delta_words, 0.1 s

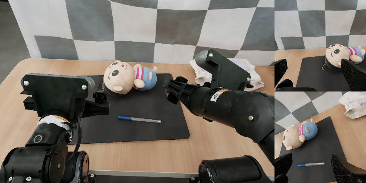R 111 328 327, -27 60 75, 86 50 -8, 70. L -137 314 338, 1 21 98, 100 6 -2, 100. Camera 467, 1 69 72, 100 -1 0

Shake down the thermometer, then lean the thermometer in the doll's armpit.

R left 13 away 6 tipnear 10 cw 4 tipleft 6 close 9
